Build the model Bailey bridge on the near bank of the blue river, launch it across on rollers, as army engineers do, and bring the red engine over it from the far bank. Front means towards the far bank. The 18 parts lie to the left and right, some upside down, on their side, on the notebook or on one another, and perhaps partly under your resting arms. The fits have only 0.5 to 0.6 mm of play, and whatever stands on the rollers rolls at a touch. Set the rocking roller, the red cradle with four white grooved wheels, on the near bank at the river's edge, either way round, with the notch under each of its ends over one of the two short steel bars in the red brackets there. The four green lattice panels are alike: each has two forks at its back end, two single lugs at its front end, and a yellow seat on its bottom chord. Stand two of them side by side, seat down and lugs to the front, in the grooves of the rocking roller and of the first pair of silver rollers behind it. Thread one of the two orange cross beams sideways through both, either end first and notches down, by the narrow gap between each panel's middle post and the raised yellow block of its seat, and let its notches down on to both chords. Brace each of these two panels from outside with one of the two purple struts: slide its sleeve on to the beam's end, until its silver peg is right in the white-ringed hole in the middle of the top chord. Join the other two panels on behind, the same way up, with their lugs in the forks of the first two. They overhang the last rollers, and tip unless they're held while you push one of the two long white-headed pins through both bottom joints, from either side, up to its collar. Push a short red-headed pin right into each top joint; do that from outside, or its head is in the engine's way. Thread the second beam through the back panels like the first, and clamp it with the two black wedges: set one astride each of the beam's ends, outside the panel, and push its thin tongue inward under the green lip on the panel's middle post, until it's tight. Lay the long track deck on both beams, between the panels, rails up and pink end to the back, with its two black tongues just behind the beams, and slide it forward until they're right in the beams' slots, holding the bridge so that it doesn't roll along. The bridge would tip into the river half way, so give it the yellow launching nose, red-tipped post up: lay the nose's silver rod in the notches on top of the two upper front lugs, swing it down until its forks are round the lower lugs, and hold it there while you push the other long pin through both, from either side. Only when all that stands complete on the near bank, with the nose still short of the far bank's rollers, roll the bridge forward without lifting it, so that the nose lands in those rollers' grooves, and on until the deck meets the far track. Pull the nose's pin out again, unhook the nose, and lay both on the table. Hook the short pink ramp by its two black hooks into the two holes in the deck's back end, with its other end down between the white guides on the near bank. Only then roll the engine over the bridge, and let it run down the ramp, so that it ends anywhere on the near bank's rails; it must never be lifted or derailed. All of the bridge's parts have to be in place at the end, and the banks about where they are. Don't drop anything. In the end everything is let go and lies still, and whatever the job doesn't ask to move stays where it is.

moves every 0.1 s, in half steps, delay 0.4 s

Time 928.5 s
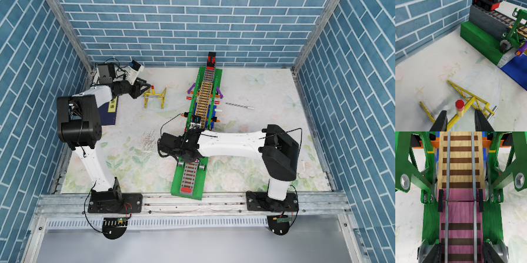C560 R503695346510580559598501482043 L449689417569545557566494425030

R503494500
R501494502
R500494500
hold
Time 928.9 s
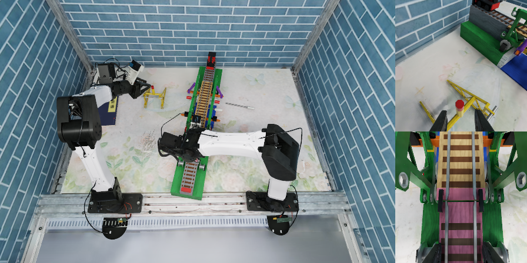C560 R504695347510580559599500483043 L449689417569545557566494425030

hold
hold
hold
hold
